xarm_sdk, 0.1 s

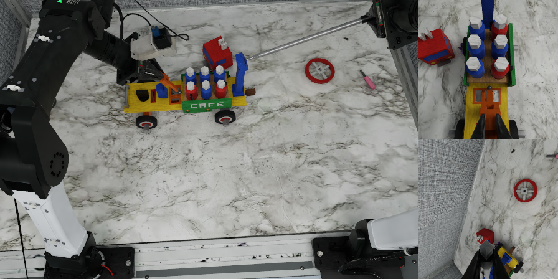R 407 -301 315, 65 9 -76, -70 -32 -64, 14. L 397 131 173, 3 -64 -77, -100 -4 0, 11. Camera -24 27 790, 38 -1 -93, -5 -100 -1
right.set_servo_cartesian([407.2, -300.9, 314.6, -140.0, -8.2, -72.4])
right.set_gripper_position(127)
left.set_servo_cartesian([397.1, 131.1, 173.5, 179.9, -39.9, -87.5])
left.set_gripper_position(107)

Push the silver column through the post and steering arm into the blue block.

right.set_servo_cartesian([407.1, -301.0, 314.7, -140.0, -8.2, -72.4])
right.set_gripper_position(0)
left.set_servo_cartesian([396.8, 131.7, 172.1, 180.1, -39.8, -87.3])
left.set_gripper_position(0)
